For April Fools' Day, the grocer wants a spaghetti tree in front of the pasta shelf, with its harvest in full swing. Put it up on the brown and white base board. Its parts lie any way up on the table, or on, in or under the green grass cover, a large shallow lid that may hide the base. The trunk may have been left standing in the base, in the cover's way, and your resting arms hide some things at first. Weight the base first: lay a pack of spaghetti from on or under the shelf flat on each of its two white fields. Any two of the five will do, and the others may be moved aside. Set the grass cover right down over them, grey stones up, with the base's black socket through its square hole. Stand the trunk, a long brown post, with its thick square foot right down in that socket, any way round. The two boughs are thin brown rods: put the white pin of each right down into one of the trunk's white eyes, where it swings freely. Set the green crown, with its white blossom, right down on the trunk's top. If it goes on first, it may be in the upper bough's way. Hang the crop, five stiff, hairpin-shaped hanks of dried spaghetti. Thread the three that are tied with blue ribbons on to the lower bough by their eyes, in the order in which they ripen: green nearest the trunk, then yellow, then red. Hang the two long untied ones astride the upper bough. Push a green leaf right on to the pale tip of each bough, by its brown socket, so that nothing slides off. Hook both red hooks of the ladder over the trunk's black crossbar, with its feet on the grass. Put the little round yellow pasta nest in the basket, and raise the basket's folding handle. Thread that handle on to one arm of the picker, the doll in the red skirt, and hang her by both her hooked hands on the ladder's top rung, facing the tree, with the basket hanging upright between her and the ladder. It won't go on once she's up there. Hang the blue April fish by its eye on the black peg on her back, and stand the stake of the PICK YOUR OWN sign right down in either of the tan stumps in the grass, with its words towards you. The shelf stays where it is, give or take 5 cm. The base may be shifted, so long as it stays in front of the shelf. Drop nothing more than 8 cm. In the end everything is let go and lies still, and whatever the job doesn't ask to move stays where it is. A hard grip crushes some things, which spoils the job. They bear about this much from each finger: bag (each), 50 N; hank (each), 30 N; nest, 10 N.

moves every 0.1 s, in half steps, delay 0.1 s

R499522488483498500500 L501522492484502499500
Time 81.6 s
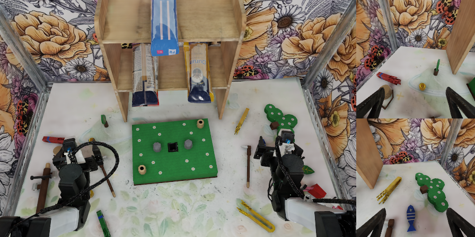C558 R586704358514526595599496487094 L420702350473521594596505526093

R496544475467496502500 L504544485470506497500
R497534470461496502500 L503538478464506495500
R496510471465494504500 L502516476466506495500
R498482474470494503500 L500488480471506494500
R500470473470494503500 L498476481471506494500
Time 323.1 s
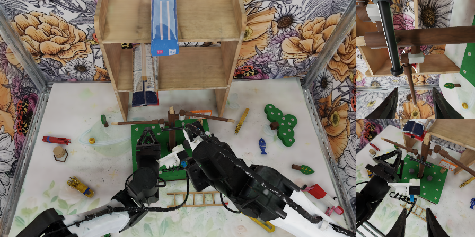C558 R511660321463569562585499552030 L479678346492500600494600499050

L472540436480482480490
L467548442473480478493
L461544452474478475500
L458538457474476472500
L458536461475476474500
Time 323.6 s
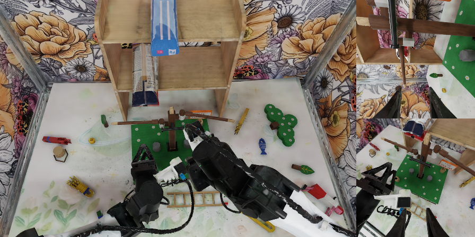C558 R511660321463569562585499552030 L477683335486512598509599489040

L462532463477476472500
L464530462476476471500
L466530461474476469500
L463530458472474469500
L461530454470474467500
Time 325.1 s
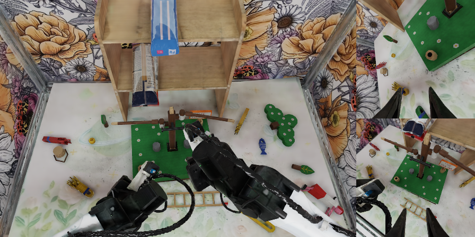C558 R511660321463569562585499552030 L465698316481568571577555468040

L461532444464472469500
L458534441463472470500
L457538440462470473500
L456540438462470476500
L456540438460470477500
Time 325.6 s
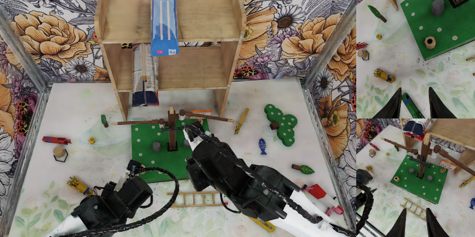C558 R511660321463569562585499552030 L461701310489582556593529475040

L458540437462468479500
L458538437461466482500
L461538434461466482500
L459536436461464484500
L461536434459462486500
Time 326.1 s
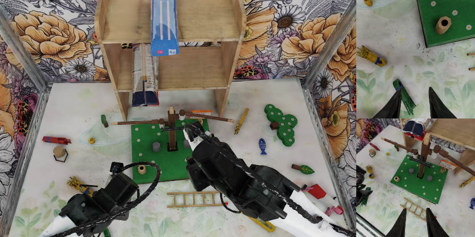C558 R511660321463569562585499552030 L456705304495591540599509492040

L461534434460460487500
L462534433459460488500
L463532430458458491500
L466530431457458492500
L467530432458460494500
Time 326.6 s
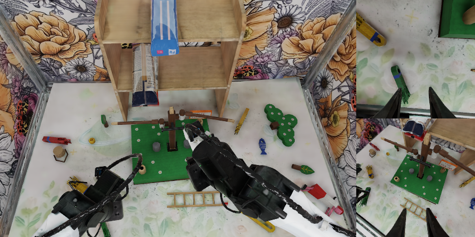C558 R511660321463569562585499552030 L452709299499597525599497517040

L466530435458464497500
L470526440462472499500
L472522443466476501500
L474520445468478501500
L474520445468480501500
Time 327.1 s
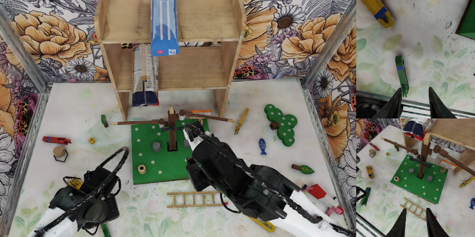C558 R511660321463569562585499552030 L449712296502599513593494536040

L472520449470482503500
L471520452471484504500
L476516455475490506500
L479512456478494507500
L485510456479496506500
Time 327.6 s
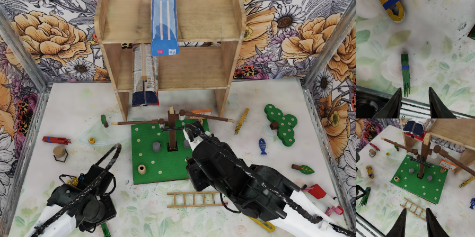C558 R511660321463569562585499552030 L446714295503600507589494545040

L483508458479498506500
L483508458479498506500
L483508458480498507500
L486508461482498506500
L488506467484500505500
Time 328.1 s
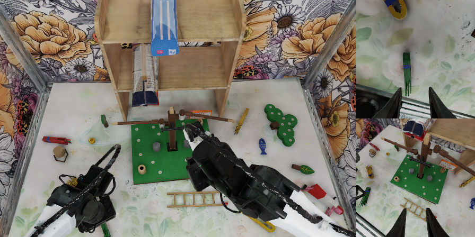C558 R511660321463569562585499552030 L446715293502600505589496546040

L492502476488500504500
L495500486494500502500
L498500494
hold
hold
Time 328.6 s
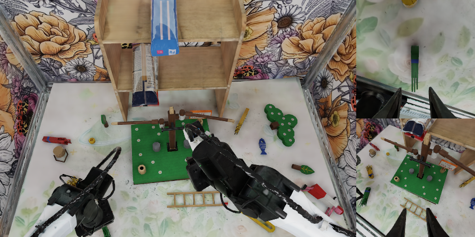C558 R511660321463569562585499552030 L444715289500600499588500547040

hold
L506518515508502497500
L510538527514502492500
L512534529514502492500
L508534527514502495500
L505532524510502497500
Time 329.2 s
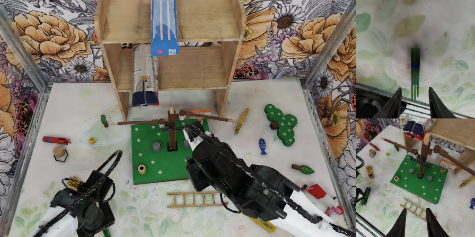C558 R511660321463569562585499552030 L444720289502600500588499547040

L502534516506502498500
L501530514
L502526516506500498500
L504522515506502498500
L504516515
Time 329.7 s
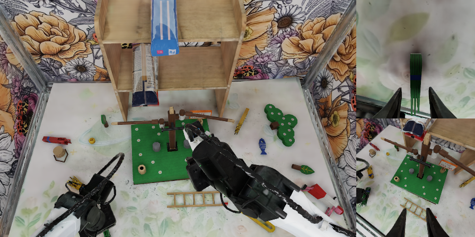C558 R511660321463569562585499552030 L444726289502600500588498547040

L503512510503502500500
L502512506
L498514501498502501500
L498514497
L498512501
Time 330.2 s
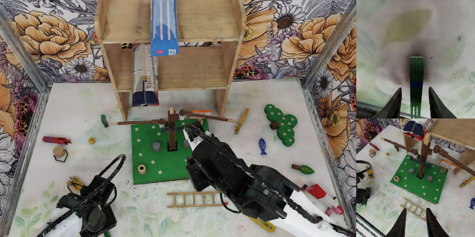C558 R511660321463569562585499552030 L444729289502600499588499547040

L501508504
L502504509
L503500510503502500495
L502500509503502500495
L502500509501502502493
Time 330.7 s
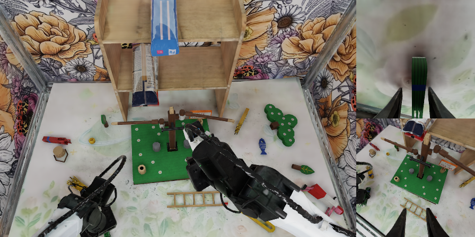C558 R511660321463569562585499552030 L444730288501600499588499547037

L502500509503502500493
L502500509503502500493
L500498507503500500493
L501498504503500500493
L500498503501500502493
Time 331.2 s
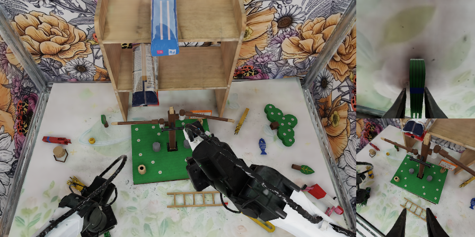C558 R511660321463569562585499552030 L444730289501600499588499547025

L500498503501500502493
L500498503501500502494
L498498504
L500498503
L500498503
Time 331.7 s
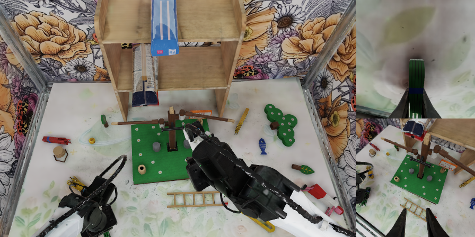C558 R511660321463569562585499552030 L444730289501600499588499547016

hold
L501498502500500500495
L500498500500500500495
L500500500500500500495
L500500497500500500495
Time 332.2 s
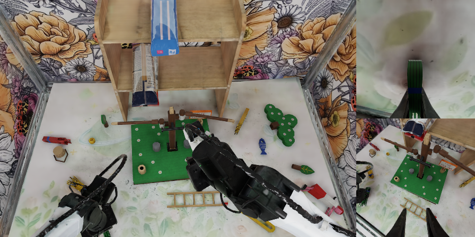C558 R511660321463569562585499552030 L444730290501600500588499547014

L500500497499500498495
L499500498499500498506
hold
hold
hold
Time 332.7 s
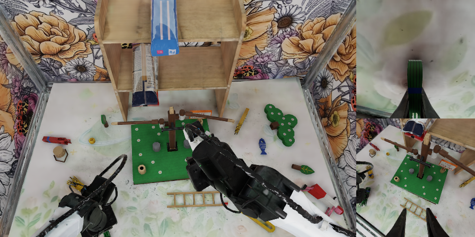C558 R511660321463569562585499552030 L444730290501600500588499547013

L492478486495500504500
L485456476490500507500
L488434504504502509500
L491426532520504510500
L491442542526504511500
L493460540527506510500
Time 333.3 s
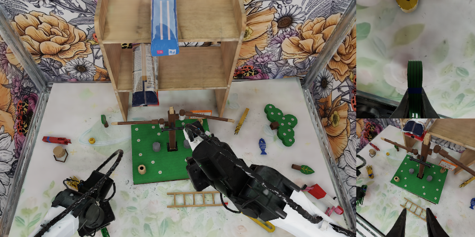C558 R511660321463569562585499552030 L443721292499600505589499546013

L493472540526506511500
L496474545527506510500
L500464563540508510500
L501454582551510512500
L504446592560512513500
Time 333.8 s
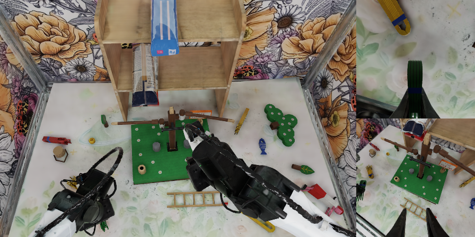C558 R511660321463569562585499552030 L443716298494598519590497542013

L503444598562512513500
L502440599562510513500
L502440599565510514500
L502440596565510514500
L502440593565510514500
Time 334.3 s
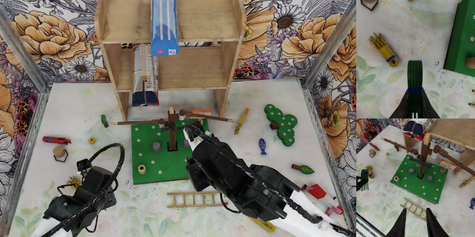C558 R511660321463569562585499552030 L443708312490586549594491533014

L504430595567510512500
L503424598570508513500
L504416595571508512500
L502412593573508510500
L504408589574510509500
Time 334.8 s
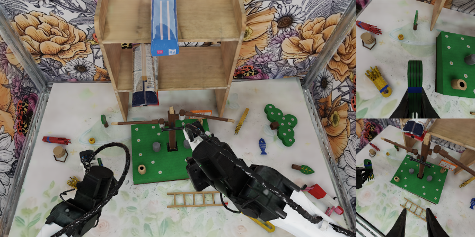C558 R511660321463569562585499552030 L444701326489566574597491522014

L502406586575510506500
L503408580573508508500
L504408575570508507500
L504406569570508507500
L502400563569508506500
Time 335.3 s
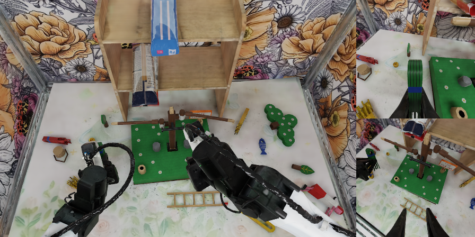C558 R511660321463569562585499552030 L444695338491541591599493513014

L503400558569510506500
L504402552569512506500
L505410546565512506500
L505414544562512506500
L496424538555504506500
